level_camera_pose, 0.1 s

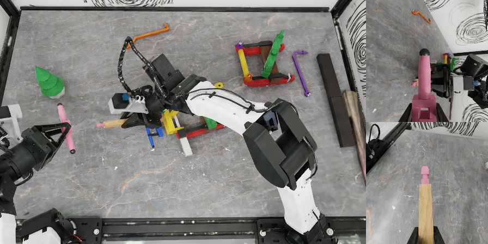R -144 746 285, -80 53 -27, -31 2 95, 14. L -262 642 227, 49 46 74, 51 -84 18, 24. Camera 853, 2 93 36, 100 -2 0
R464687321420553473469502595014 L435661307549546574551416518024

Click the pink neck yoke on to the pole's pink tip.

R464683320417546468465502594000 L435661307549546574551416518013
